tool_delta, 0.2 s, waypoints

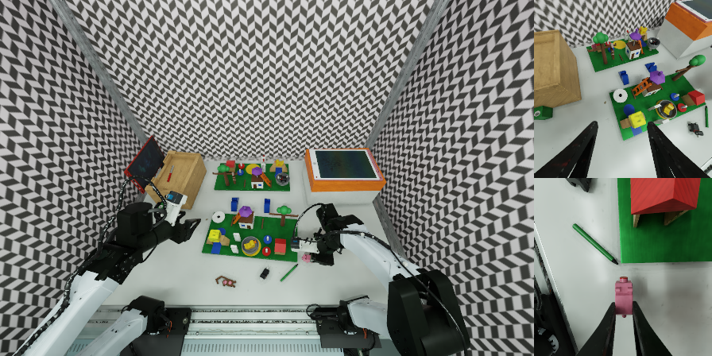R 160 739 232, -27 96 -4, 12 8 99, 20. L -262 583 313, 37 60 71, 90 -5 -43, 62. Camera 795, -1 77 64, 100 1 0

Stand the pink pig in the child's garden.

R537528507493508493488 L501500500500500500501
